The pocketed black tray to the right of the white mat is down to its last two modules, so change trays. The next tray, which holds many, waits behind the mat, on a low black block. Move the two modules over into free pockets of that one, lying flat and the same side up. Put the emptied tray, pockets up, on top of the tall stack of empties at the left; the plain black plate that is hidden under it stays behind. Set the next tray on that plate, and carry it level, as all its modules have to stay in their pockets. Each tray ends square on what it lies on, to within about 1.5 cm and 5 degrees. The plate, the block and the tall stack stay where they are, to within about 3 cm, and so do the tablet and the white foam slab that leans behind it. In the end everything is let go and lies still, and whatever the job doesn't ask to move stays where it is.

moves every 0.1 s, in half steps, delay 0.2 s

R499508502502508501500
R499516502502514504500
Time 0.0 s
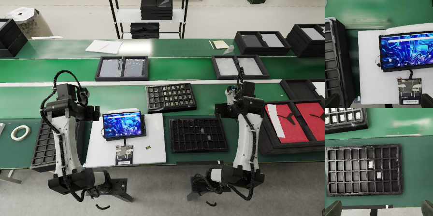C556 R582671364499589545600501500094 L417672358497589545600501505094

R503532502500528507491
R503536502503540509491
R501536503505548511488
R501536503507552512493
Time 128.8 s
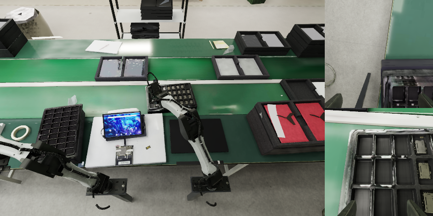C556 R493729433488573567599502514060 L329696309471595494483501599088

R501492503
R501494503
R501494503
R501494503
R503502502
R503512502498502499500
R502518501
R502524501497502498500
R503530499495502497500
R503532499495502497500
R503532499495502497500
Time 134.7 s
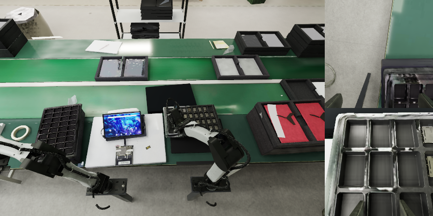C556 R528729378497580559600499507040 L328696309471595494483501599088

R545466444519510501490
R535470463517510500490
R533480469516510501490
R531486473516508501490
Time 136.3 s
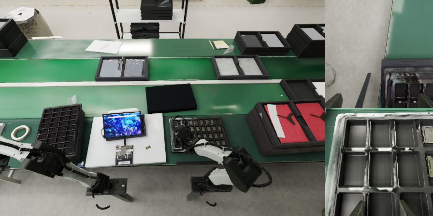C556 R536735361497579562600500505040 L328696309471595494483501599088

R509484508511502498490
R507484507511502498490
R507484507511502498490
R507484507511502498490
R509486508511502498490
R509486508511502498490
R506484509511502498490
R506482509511502498490
R505482511511502498490
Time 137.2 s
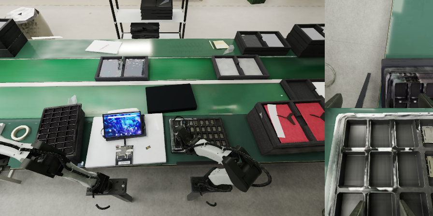C556 R536736361497579561600500505040 L328696309471595494483501599088

R505482511511502498490
R506482509511502498490
R505482511511502498490
R506482509511502498490
R505482511511502498490
R505482511511502498490
R506482509511502498490
R505482511511502498490
R506482509511502498490
R505482511511502498490
R505482511511502498490
R506482509511502498490
R505482511511502498490
R505482511511502498490
R506482509511502498490
R503498509513502499490
R500508510516502498490
R500510510516502498490
R499510512516502498490
R499502516516504501490
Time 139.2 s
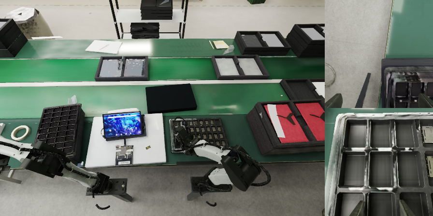C556 R536739360497579561600499506040 L328696309471595494483501599088

R503498514514504500490
R503500509513502499490
R504504508510502500490
R504504508508502498490
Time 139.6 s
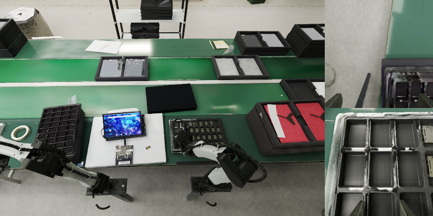C556 R536740361497577564600500505040 L328696309471595494483501599088

R504508505507502497490
R505510503
R504510501
R506512499
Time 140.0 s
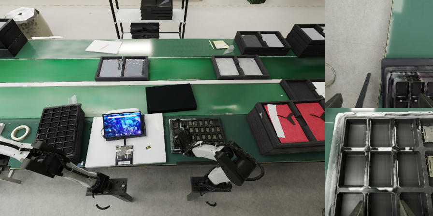C556 R536741362497575566600500504040 L328696309471595494483501599088

R506512499
R506512499
R506512499
R506512499
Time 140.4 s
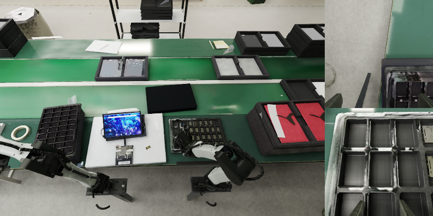C556 R536741362497575566600500504040 L328696309471595494483501599088

R506510499
R506512499
R506512499
R506512499
R506506499503500499519
R506500499503500499519
R506494499503500499514
R506488499
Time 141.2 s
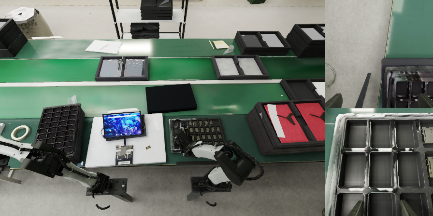C556 R536741363497574567600499505057 L328696309471595494483501599088

R503476499
R502462501
R502440501
R501422503
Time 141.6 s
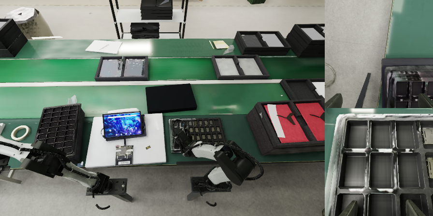C556 R536741362498575566600498505057 L328696309471595494483501599088

R506414499495502504500
R512420493483500503500
R516418487473498501500
R519418479465496498500
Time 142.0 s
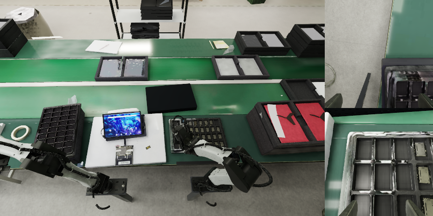C556 R535728364497574567600500504057 L328696309471595494483501599088

R519418469459494496500
R519420462455494496500
R521428459452494496500
R522438457452494496500
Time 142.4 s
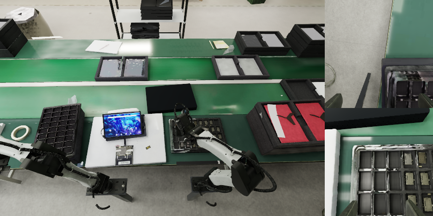C556 R536712367497581558600501504057 L328696309471595494483501599088

R520456453455494496500
R518464452459494496500
R513478456465496498500
R511486462471498500500
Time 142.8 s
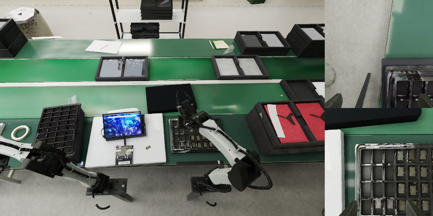C556 R538701366498589545600500504057 L328696309471595494483501599088

R508498467481500499500
R505504475488502499500
R504504481492502502500
R503502485493502503500
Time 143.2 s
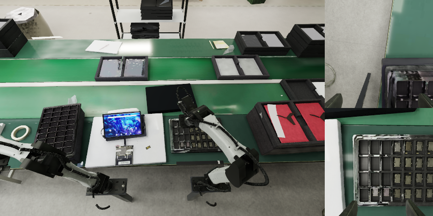C556 R539699364500592538600498505057 L328696309471595494483501599088

R503502485493502503500
R501502484493502503500
R501502484493502503500
R501502484493502503500
R503502485493502503500
R503502485493502503500
R502500487495502504500
R500500486
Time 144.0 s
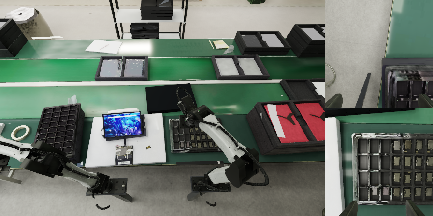C556 R539699363500593538600498505057 L328696309471595494483501599088

R499500487
R499500487
R499500487
R499500487
R499500487
R501500488
R501500491
R500498493
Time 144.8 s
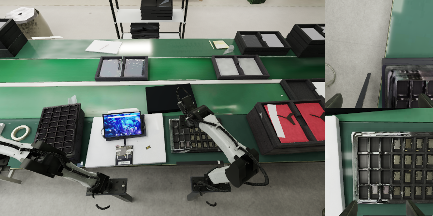C556 R539700363500593537600499504057 L328696309471595494483501599088

R502498494
R501498496
R501496496
R501498496
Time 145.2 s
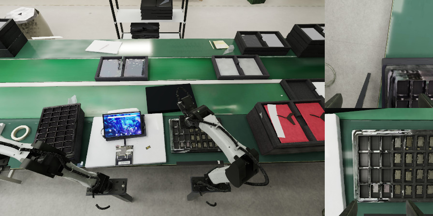C556 R539700362499593536600499504057 L328696309471595494483501599088

R502498497
R502498497
R502496497
R501498496
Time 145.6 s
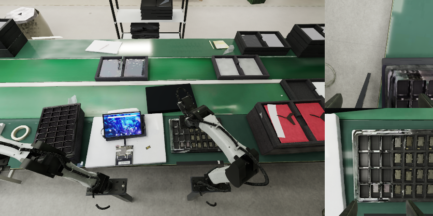C556 R539700362499593536600499504057 L328696309471595494483501599088

R501496496
R501496496
R502498497
R502496497
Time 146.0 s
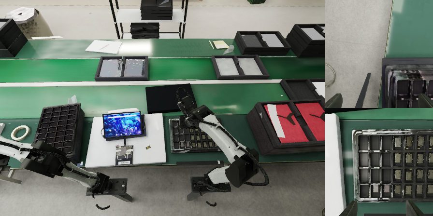C556 R539700362499593536600499504057 L328696309471595494483501599088

R502498497
R501496496
R501496496
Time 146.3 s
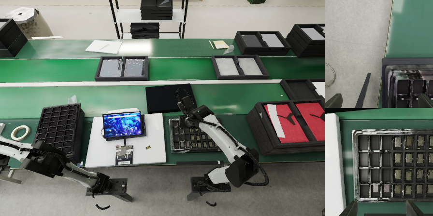C556 R539700362499593536600499504057 L328696309471595494483501599088

R501496496
R502496497
done
